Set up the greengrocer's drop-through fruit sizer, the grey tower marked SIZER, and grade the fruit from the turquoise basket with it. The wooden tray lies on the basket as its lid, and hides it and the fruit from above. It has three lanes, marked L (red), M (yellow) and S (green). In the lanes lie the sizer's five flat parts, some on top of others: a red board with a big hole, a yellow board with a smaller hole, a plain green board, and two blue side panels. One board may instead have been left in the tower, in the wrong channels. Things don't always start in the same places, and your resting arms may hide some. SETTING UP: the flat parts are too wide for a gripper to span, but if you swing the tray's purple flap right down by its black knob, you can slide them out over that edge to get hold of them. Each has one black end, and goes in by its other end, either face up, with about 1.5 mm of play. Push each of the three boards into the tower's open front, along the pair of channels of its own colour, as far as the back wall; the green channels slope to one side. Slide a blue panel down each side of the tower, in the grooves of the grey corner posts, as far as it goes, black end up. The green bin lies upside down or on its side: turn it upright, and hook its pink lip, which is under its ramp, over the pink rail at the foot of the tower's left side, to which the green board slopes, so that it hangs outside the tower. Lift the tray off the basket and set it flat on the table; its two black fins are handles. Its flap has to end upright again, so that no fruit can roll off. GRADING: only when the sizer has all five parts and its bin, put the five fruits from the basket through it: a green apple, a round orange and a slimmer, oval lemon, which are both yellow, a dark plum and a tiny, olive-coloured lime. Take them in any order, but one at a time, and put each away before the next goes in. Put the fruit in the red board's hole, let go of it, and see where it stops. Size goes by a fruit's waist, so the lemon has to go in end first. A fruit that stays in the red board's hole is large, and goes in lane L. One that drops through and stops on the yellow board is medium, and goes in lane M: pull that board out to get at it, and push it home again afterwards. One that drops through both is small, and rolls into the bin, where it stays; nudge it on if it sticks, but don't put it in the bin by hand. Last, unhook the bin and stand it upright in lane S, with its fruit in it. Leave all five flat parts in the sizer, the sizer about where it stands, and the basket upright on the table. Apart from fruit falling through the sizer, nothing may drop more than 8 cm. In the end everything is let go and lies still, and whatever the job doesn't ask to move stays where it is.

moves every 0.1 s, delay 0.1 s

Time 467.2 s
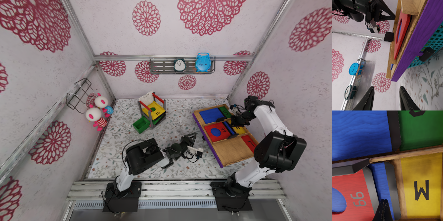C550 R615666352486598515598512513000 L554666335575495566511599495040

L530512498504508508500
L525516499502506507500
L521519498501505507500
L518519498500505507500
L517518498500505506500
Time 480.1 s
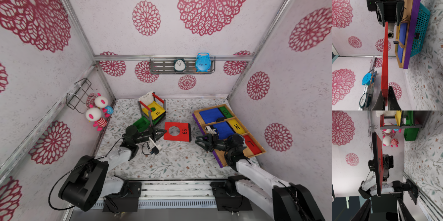C550 R547649319402501522501600497040 L507646331596501528500600499006

R500495501
hold
hold
R500502501
R500503501
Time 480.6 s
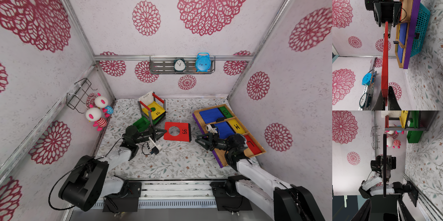C550 R547646319403500523500600501040 L507646331596501528500600499006

R500503500
R500503500
R500503500
R500502500
hold
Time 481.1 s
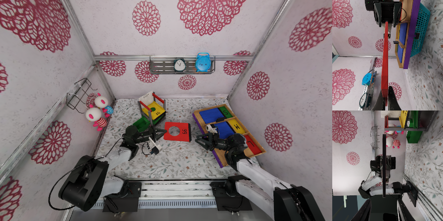C550 R547647320403500523501600501040 L507646331596501528500600499006

hold
R493501502
R486500505
R488499505
R486496505501501501500
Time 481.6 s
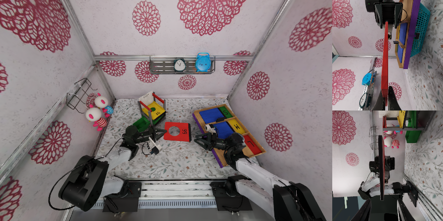C550 R545648320402501522501600499040 L507646331596501528500600499006

R487495506
R486495506
R491494505
R493493505502502502500
R492493504502501502500
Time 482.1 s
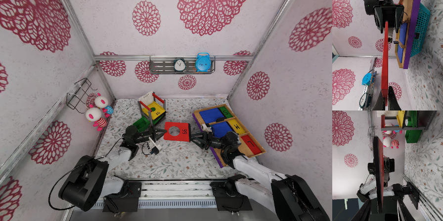C550 R540648322403502523501600498040 L507646331596501528500600499006

R490494503
R490494503
R490493503
R493493502
R495493501
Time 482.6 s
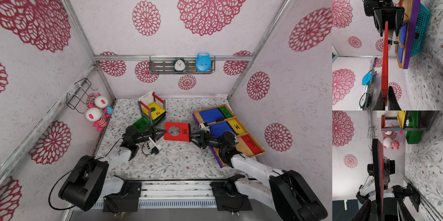C550 R537648323403502523501600498040 L507646331596501528500600499006

R498494501
R498494500
R498494500
R498494499501500501460
R498495499501500501460
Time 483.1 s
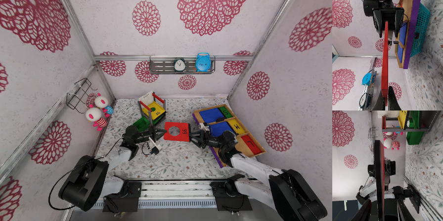C550 R537648324403501523501600499040 L507647331596501528500600499006

R499497499501500501484
R499498499500500501495
R499499499500500501495
R500499499500500500495
hold
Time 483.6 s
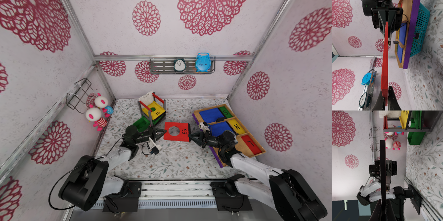C550 R536647324403500524500600499006 L506647331596501528500600499006

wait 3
L501500499500501500534
L501500499500501500534
L500500500500501500523
hold
R500502501
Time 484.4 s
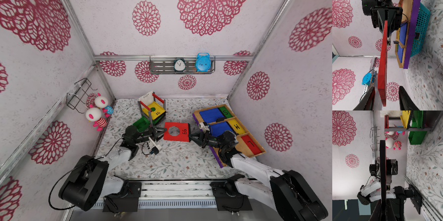C550 R536646323403500523500600500006 L506647331596500528500600499038

hold
hold
hold
L491497494
L482495488
